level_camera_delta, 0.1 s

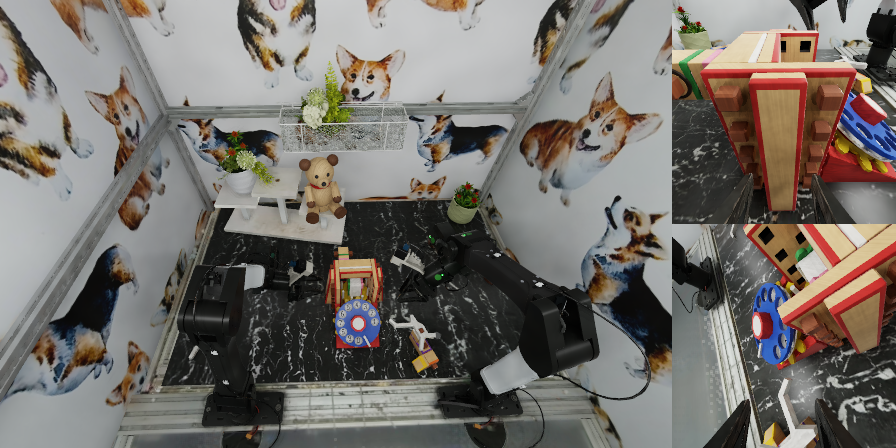R 181 723 371, -70 69 -17, 30 50 81, 47. L -56 785 433, 97 26 3, 3 1 -100, 42. Camera 884, 0 76 65, 100 0 0

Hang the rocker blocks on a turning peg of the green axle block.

R526508467479510469501 L500500500500500500499
